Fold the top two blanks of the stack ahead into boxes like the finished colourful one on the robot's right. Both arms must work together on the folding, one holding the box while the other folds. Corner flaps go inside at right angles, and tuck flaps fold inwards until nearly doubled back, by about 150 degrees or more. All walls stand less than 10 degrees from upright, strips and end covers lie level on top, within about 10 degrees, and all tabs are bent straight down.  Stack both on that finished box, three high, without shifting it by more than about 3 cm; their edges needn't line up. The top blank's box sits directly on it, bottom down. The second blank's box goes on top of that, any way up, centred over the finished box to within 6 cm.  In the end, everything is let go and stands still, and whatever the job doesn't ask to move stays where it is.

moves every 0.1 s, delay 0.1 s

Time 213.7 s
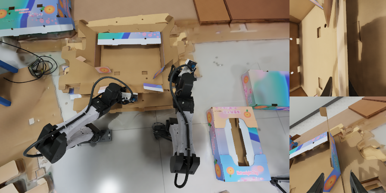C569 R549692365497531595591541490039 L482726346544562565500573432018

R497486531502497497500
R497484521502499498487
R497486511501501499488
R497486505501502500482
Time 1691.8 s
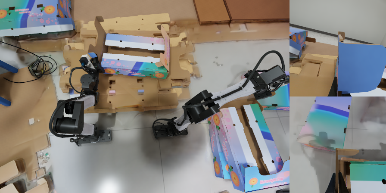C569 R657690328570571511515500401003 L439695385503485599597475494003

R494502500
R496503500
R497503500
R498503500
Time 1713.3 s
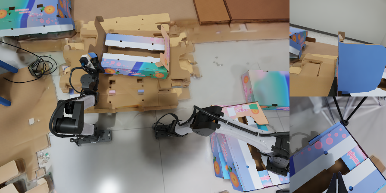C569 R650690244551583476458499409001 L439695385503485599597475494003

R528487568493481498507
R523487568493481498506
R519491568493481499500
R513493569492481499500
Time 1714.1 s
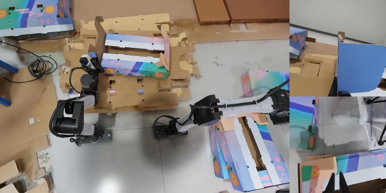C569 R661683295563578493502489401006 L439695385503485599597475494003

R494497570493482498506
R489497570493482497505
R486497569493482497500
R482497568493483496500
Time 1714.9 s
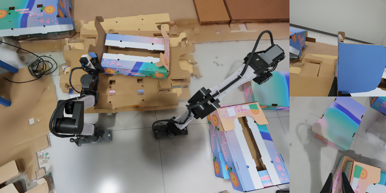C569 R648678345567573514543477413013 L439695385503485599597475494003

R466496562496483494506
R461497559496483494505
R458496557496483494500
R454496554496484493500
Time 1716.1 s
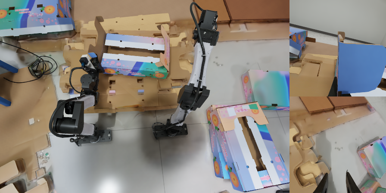C569 R591672397557563552581463455028 L439695385503485599597475494003

R433497522499485493500
R431498516500485493500
R431498513500485493500
R430498508500485493506
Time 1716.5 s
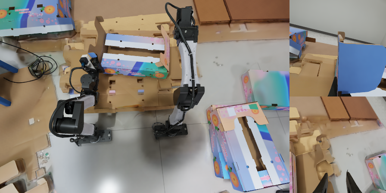C569 R565671404549560563587459472028 L439695385503485599597475494003

R430498504501485493506
R430497501502485493505
R430497498503485493500
R450515505503488494500
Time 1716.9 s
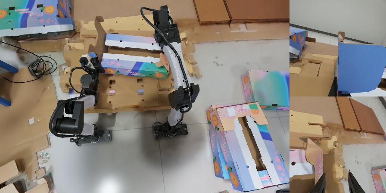C569 R539668405538556574589455489035 L439695385503485599597475494003

R469532514502492495500
R494546513498497494496
R507543510497500495500
R509529504496501496500
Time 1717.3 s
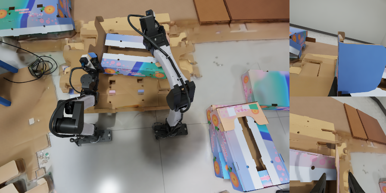C569 R526677410532551580588453495033 L439695385503485599597475494003

R510515500497501497500
R507507499
R506507499
R506507499
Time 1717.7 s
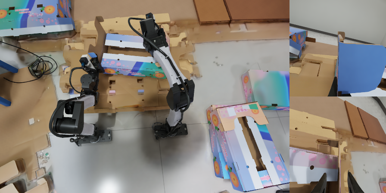C569 R527680410533552579588452496032 L439695385503485599597475494003

R506507499
R505504499
R503500499
R501498499
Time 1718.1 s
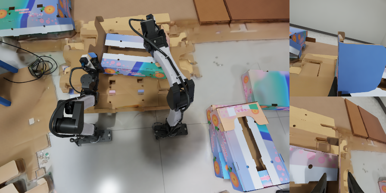C569 R528683410534553578587451496032 L439695385503485599597475494003

R501499499
R501498499
R501497499
R501496499
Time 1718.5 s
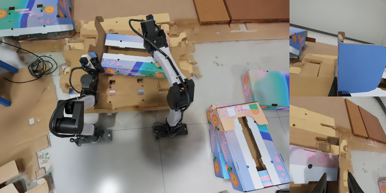C569 R528683410534553578587450496032 L439695385503485599597475494003

R501497499
R501497499
hold
hold
hold
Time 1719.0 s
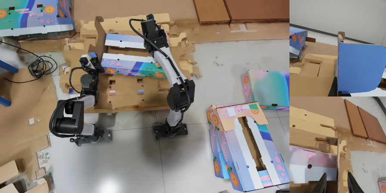C569 R529682410534552578587450496032 L439695385503485599597475494003

hold
R502504506
R505508512
R507513517
R505519520
R499523516496498499500
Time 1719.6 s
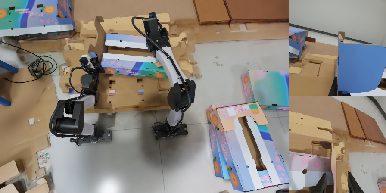C569 R532680413535549580587451492032 L439695385503485599597475494003

R497527517495497499500
R498526518495497499500
R500529519495498499500
R498528515494498499500
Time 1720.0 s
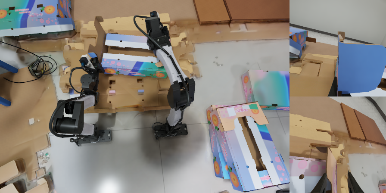C569 R533682416535548580587451492032 L438695385502485599597475494003

R496524513495498500495
R495521512496498500495
R497520514496498500500
R497521515496498500500
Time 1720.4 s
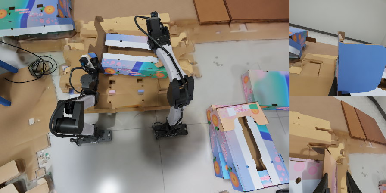C569 R534685418536550579586450492028 L438695385502485599597475494003

R497520515497498501500
R495516513498497501500
R494513510497497501500
R494514508497497500500
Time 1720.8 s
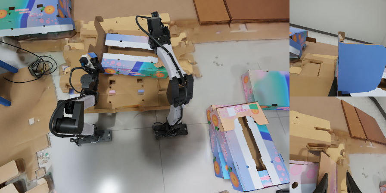C569 R535686420536550579586450492028 L438695385502485599597475494003

R494514508497498500500
R494515508497498500500
R494514508497498501500
R495511507497498501500
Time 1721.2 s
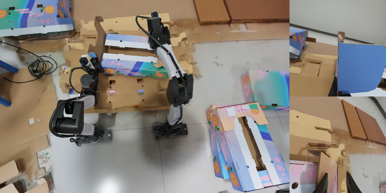C569 R535688421535551579586450493028 L438695385502485599597475494003

R496505505
R498499502
R500497500
R501498499
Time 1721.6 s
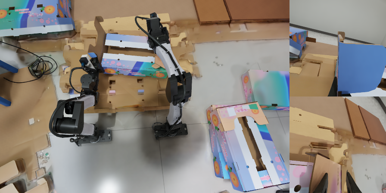C569 R533690422534552578587450496028 L438695385502485599597475494003

hold
hold
hold
hold
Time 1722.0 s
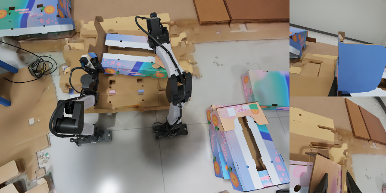C569 R534690422534553578587450496028 L438695385502485599597475494003

R498494493
R495490487
R493484482
R493477478503501500500
R491470475505501501500
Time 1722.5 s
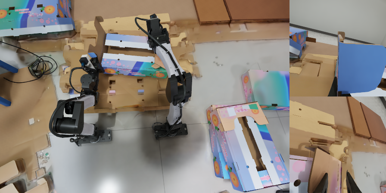C569 R534692420534555576586449499028 L438695385502485599597475494003

R492469474506501501500
R494473474505502501500
R494478474503502501500
R489489478502502494506
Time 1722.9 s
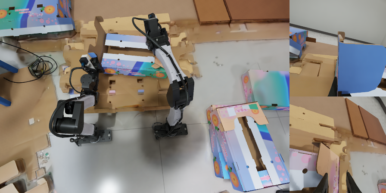C569 R531684413533554577586449498028 L438695385502485599597475494003

R484496483502502488506
R488498487502502489500
R492504491501503486507
R495508494500503485507
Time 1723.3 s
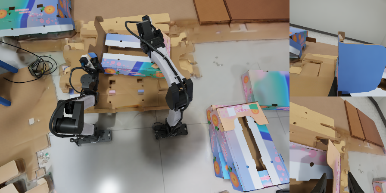C569 R525682409537550578582443498035 L438695385502485599597475494003

R493512495499503484500
R493517497498502485506
R495519500497502486506
R496519500497502487500
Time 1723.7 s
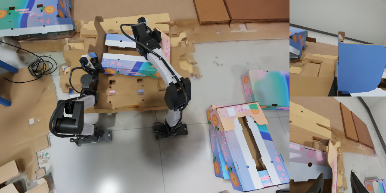C569 R523682409543544579575434496044 L438695385502485599597475494003

R496518500498502488500
R495518499498501488500
R496517498497501489500
R497515497497501491500
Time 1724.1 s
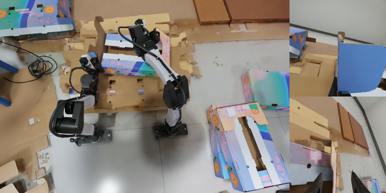C569 R522685410548540578568427495045 L438695385502485599597475494003

R498513497497501494500
R498512497498501496500
R498512497498501496500
R497512497498500497500
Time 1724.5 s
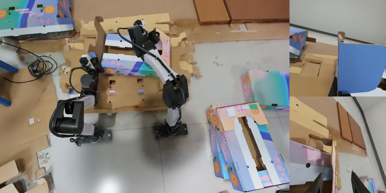C569 R522685410549539578566425496045 L438695385502485599597475494003

R498510498499500497500
R499506499
R500502499
hold
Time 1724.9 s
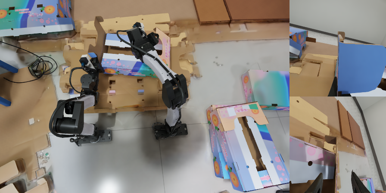C569 R522688410551538577563423497045 L438695385502485599597475494003

hold
hold
hold
hold
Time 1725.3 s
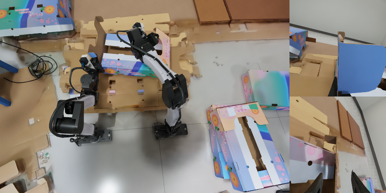C569 R522688410551538577563422497045 L438695385502485599597475494003

hold
R503502505
R506504510
R510508514499500500496
R511512516
R514513517497500500495
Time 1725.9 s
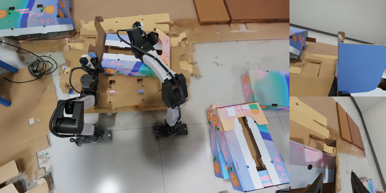C569 R522689412551537578563423495043 L438695385502485599597475494003

R513511517
R509507512
R508505512
R507503512
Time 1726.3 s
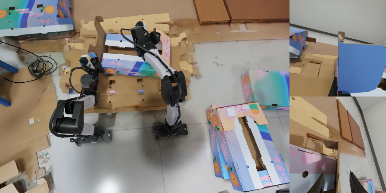C569 R525692416551538577563422496039 L438695385502485599597475494003

R508504512
R507503510
R506501509500499501494
R506500510500499502494
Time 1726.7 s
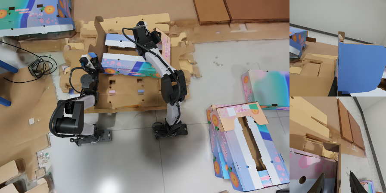C569 R527694418551538577562422497038 L438695385502485599597475494003

R507501510
R508502511
R506499511
R504496508
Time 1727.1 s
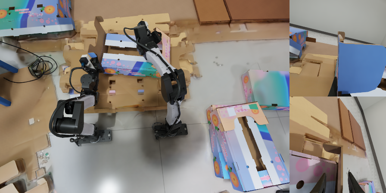C569 R528696420551539577562422498034 L438695385502485599597475494003

R503494507
R502493506502499502500
R502492506502500502500
R503493505
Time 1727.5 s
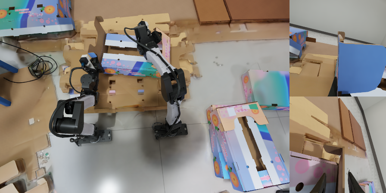C569 R528696421551539577562422498034 L438695385502485599597475494003

R502494505
R502496503
R500498501
hold
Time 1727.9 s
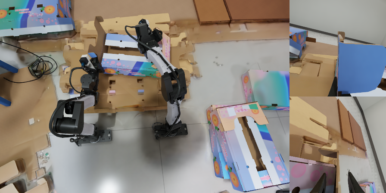C569 R529694422550539577564423497034 L438695385502485599597475494003

hold
hold
R501501500500500500492
R502502500500500500492
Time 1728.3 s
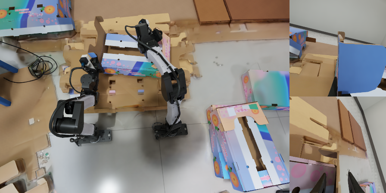C569 R529694422550539577564423497032 L438695385503485599597475494003

R503502500500500500489
R503503499500500500492
R502503499500500500490
R502503499500500500494
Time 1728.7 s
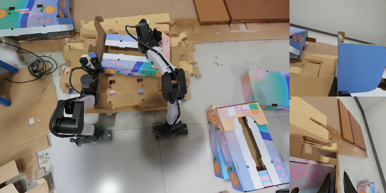C569 R529694422550539577564423497018 L438695385503485599597475494003

R502503499
R502503499
R502504498
R501504497
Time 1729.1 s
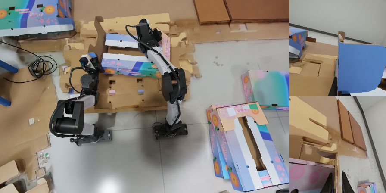C569 R530695423550539577564423497013 L438695385503485599597475494003

R501501498
R500498499
R500497499
R500497499
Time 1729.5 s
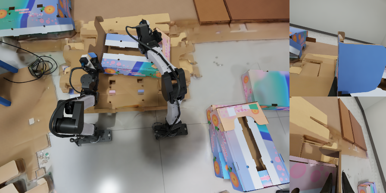C569 R530696422550539577564423498013 L438695385503485599597475494003

R500497499
R500497499501500500494
R500497499501500500494
R500497499
R500497499
R500497499
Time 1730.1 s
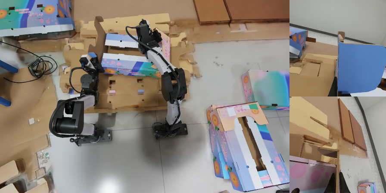C569 R530696422550539577564423498005 L438695385503485599597475494003

R500497499
R501497499
R500497499
R500497499
R500497499
R500497499
R500499500500500500495
R500499500500500500495
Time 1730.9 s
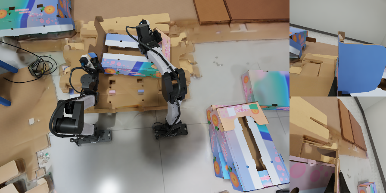C569 R530696422550539577564423497004 L438695385503485599597475494003

hold
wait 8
R501497500500499503498
R503495500500499506498
R504493500500499509498
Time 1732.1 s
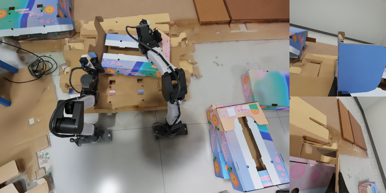C569 R530695422550539577565424496003 L438695385503485599597475494003

R504492501501499511498
R504492501502499513498
R504495501501499514498
R503494501501499515498
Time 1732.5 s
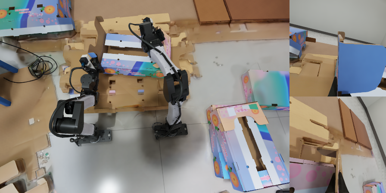C569 R532693422546543577572431496003 L438695385503485599597475494003

R503494502501499515498
R502496502501499514498
R502498502501499512498
R500499502501499510498
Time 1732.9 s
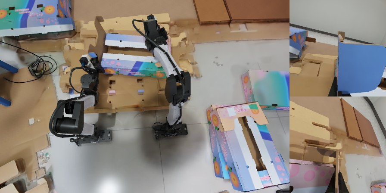C569 R534691421541548578580440495003 L439695385503485599597475494003

R499499502501499509498
R499499502500499507498
R498499502500500506498
R497499502500500504498
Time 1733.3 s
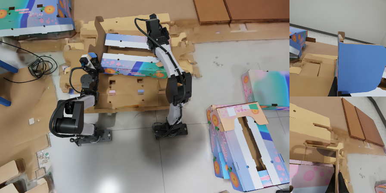C569 R535690421539550578583444495003 L439695385503485599597475494003

R497501502500499504498
R497502502500499503498
R497502502500499503498
R497502502
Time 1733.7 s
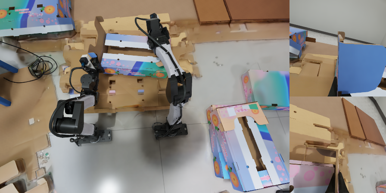C569 R535690421538550578584445495003 L439695385503485599597475494003

R498501502
R498502502
R498502501
R498502501
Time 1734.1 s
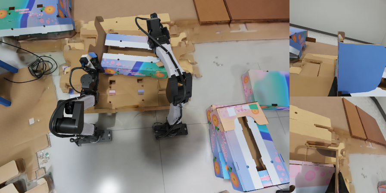C569 R535690421537551578584447495003 L438695385503485599597475494003

R498502501
R499501501
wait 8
R500500501 L500499500
R500498501 L500497500
R500494501 L500493500
R500491501 L500489500
R500489500 L500483500
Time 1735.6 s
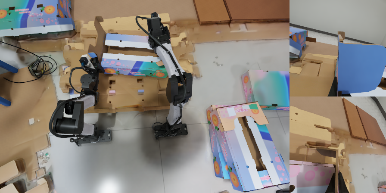C569 R535689422536551578585448495003 L438695385503486599597475494003

R501488500 L500480500
R501487500 L500479501
R500487501 L501478501503500500497
R500490501 L500479501504500500497
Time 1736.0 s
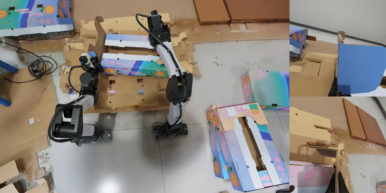C569 R535686422536552577585447496003 L439694385503489599597475495003

R500494501 L500480500505499500497
R500496500 L500481500505499500497
R500497500 L499481500505499500497
R500497500 L498481500505499499497
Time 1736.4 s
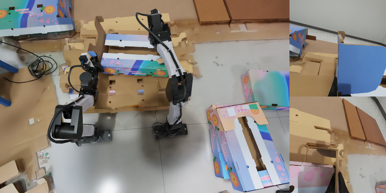C569 R535685422536552577585447496003 L439694385503490599597475495003

R500497500 L498481500505499499497
R500497500 L498482500505499500497
L498484500504499500497
L499487499504499500497
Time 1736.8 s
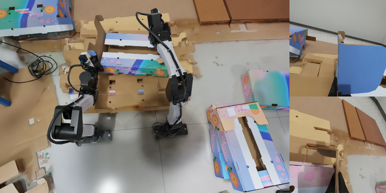C569 R535684422536551578585447496003 L439692385503489599597475494003

L499489499503499500497
R500502499 L498491499503499500497
R500502499 L498492499503499499497
R501503499 L499493500
